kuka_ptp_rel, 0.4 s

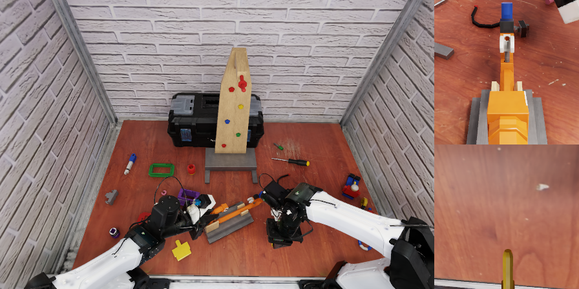R joints 44 80 53 -67 -15 46, 122 -132 84, -23 15 -96, -7 -99 -13, 3. L joints -36 52 17 11 24 11, 200 70 139, 42 -83 -38, -89 -45 0, 16. Camera -116 65 887, 63 -1 -78, 1 -100 1

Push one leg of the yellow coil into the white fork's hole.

R: PTP_REL {A1 -1.13, A2 3.65, A3 6.33, A4 -0.86, A5 -2.30, A6 15.42}
R: GRIP(0.0)
L: GRIP(9.4)
